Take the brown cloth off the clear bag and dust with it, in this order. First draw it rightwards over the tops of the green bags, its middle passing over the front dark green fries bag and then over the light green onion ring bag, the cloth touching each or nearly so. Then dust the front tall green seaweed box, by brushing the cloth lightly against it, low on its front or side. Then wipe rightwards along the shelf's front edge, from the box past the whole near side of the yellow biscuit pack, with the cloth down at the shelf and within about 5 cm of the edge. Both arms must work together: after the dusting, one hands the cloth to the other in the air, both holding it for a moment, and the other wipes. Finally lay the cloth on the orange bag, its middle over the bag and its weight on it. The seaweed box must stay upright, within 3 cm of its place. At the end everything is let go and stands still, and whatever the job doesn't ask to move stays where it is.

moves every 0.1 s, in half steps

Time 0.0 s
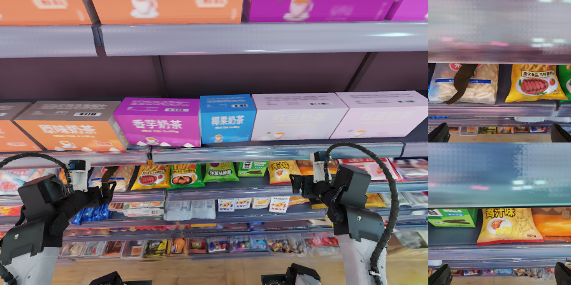C547 R581639334491557582600503509093 L408635330498555583600493507093

L493508503502500500491
L484516507506500501491
L466536515512500501495
L452546520520500502500
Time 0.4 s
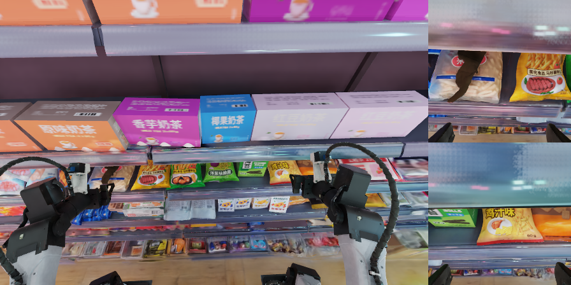C547 R581639334491557582600503509093 L406639330497556583599492509085

L462532522521504505500
L463522526527506508500
L460514532533508510500
L452524532533506510500
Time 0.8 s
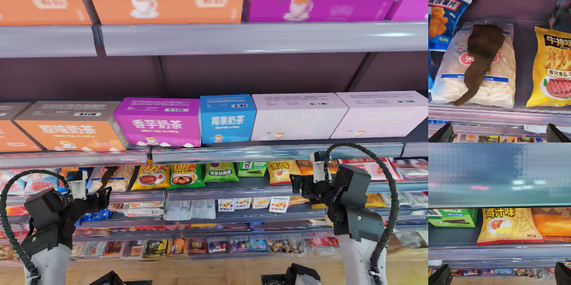C547 R581639334491557582600503509093 L397650333495549587599491511085

L467510527526508510500
L473500527526508510500
L478494524524508510500
L475504521521506509500
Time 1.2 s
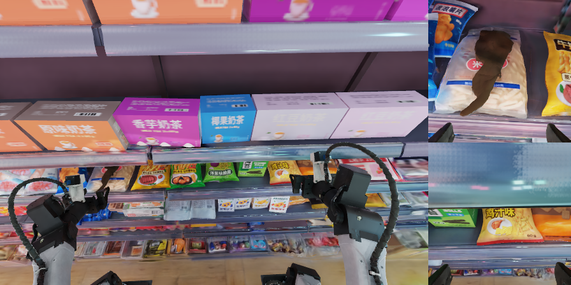C547 R581639334491557582600503509093 L392654335495542591599491509085

L478508517517506508500
L482502514517506508500
L485498511515504507500
L490492508513504507500
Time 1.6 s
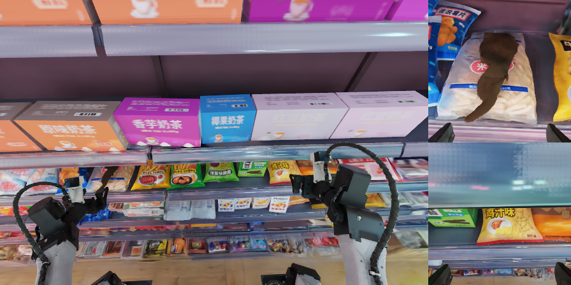C547 R581639334491557582600503509093 L389657337495537593599492509085

L490496508511504505500
L490502508509504504500
L488508508507504504500
L488508506508502502500
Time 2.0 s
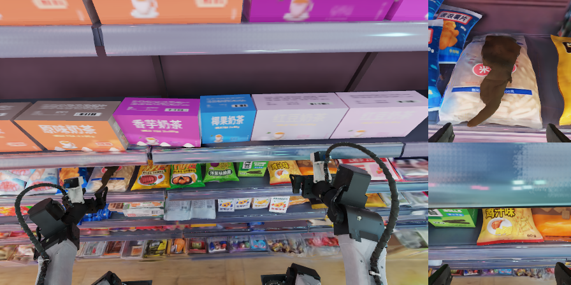C547 R581639334491557582600503509093 L387658338495534594599493508085

L493502505507502504500
L497496503505502503500
L500494502
L500496502
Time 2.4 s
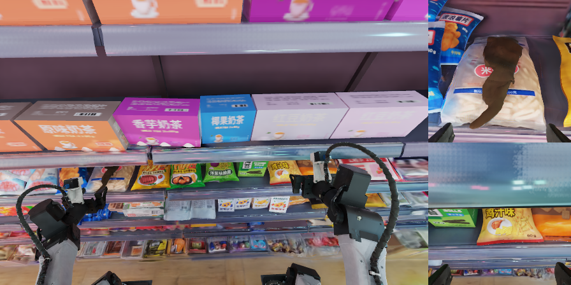C547 R581639334491557582600503509093 L387658338495532595600494508085

hold
hold
hold
hold
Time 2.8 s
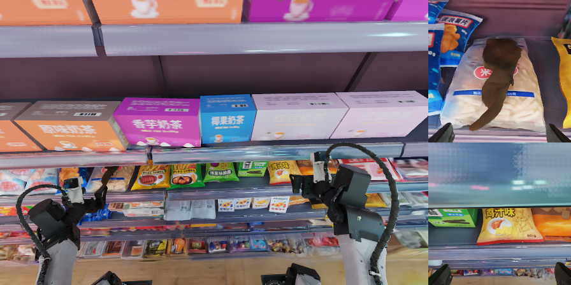C547 R581639334491557582600503509093 L387658339495531595600494507085

hold
hold
hold
hold
L500508516498504500500
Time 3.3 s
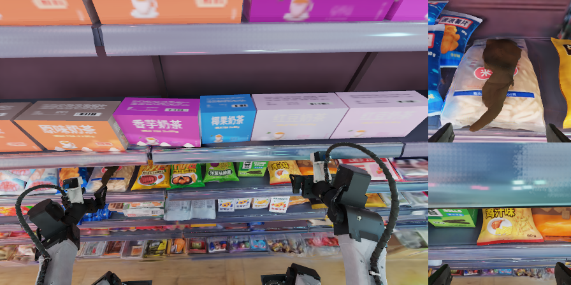C547 R581639334491557582600503509093 L387658339496531595600494507085

L501516533496510501500
L501520560492516500500
L500510580493520505500
L503494593498524508500
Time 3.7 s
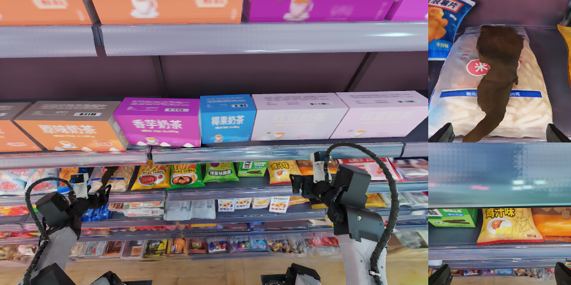C547 R581639334491557582600503509093 L386665345501538592600490502085

L504490591498520510500
L505490579498518508500
L505490569498514508500
L504492556497510505500
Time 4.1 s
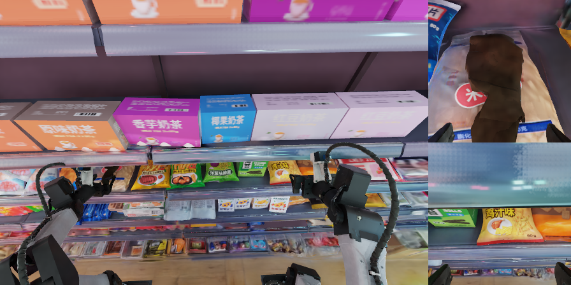C547 R581639334491557582600503509093 L386666357510540591599493493085

L506496538497508503500
L505502530497504503500
L505508524495504503500
L507510524
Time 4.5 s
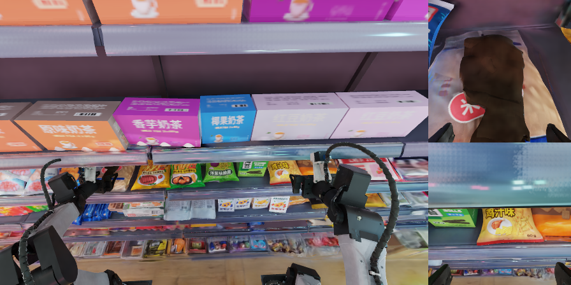C547 R581639334491557582600503509093 L386667362512541590599493490085

L505506524
L503502523
L501496521
L499496520499500504500
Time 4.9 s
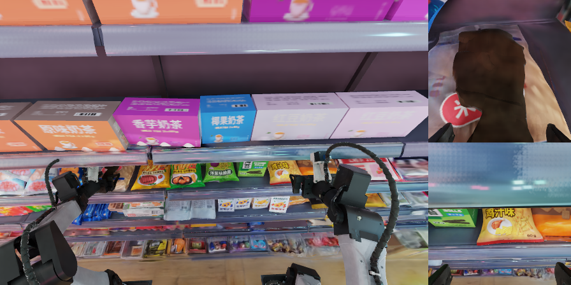C547 R581639334491557582600503509093 L387671363514543589599492489085

L499496520
L501496521
L502496517
L503492513
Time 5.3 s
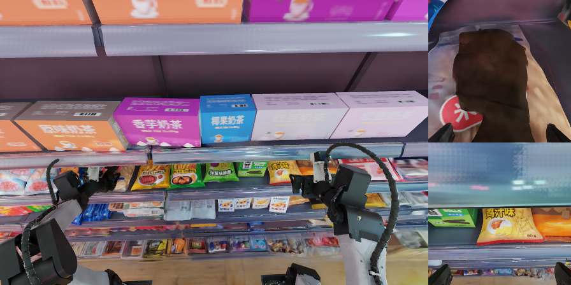C547 R581639334491557582600503509093 L386671364513544589599493489085

L501492513
L503492513
L502494511
L501498504
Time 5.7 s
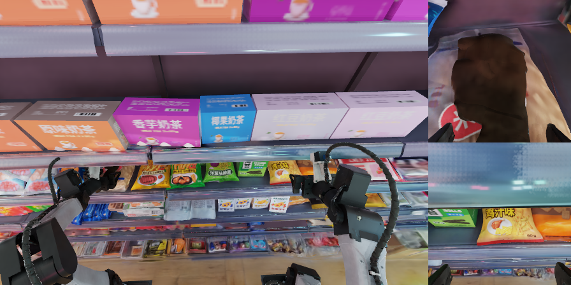C547 R581639334491557582600503509093 L387670366513543589599494488085

hold
hold
hold
hold
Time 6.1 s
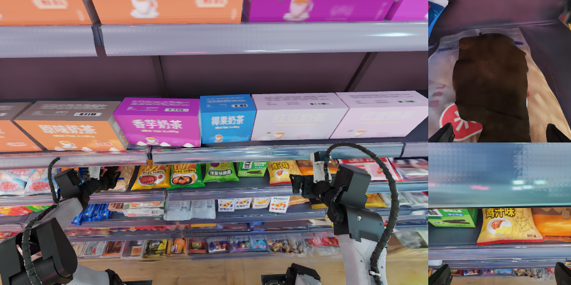C547 R581639334491557582600503509093 L387670366513543589599494489085

hold
hold
L500500500500500500495
L500500500500500500495
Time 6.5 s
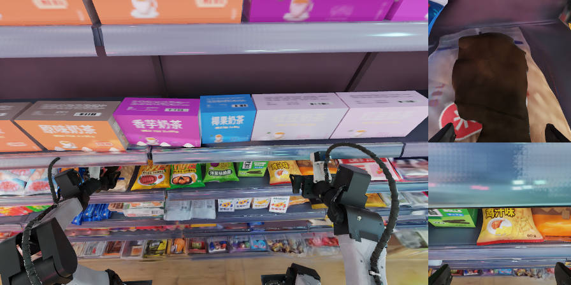C547 R581639334491557582600503509093 L387670366513544589599494489082

L500500500500500500490
L500500500500500500490
L500500500500500500490
L500500500500500500490
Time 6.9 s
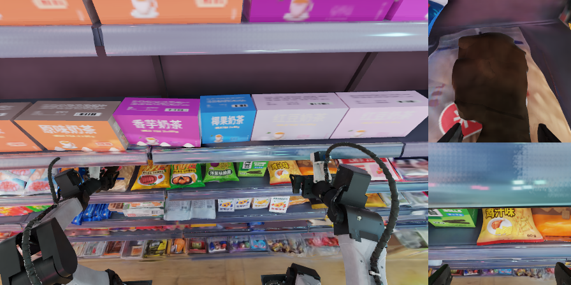C547 R581639334491557582600503509093 L387670366513544589599494489067

L500500500500500500490
L500500500500500500490
L500500500500500500490
L500500500500500500490
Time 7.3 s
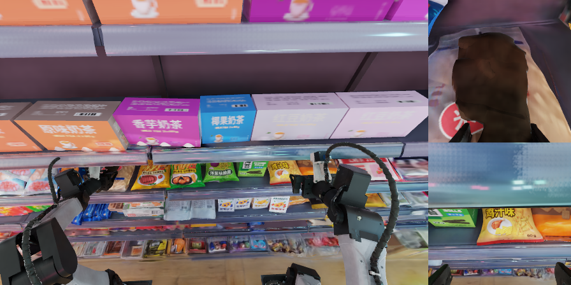C547 R581639334491557582600503509093 L387670366513544589599494489054

L500498500500500500490
L500500500500500500490
L500500500500500500490
L500500500500500500490
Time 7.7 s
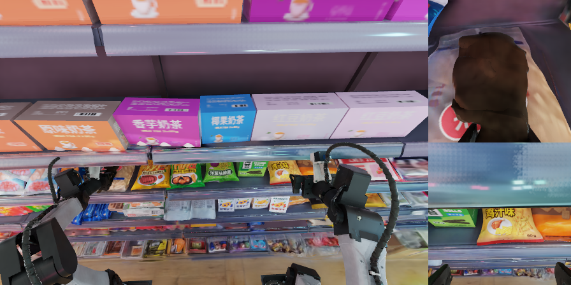C547 R581639334491557582600503509093 L387670366513544589599494489041

L500500500500500500490
L500500500500500500490
L500500500500500500495
L500500500500500500495
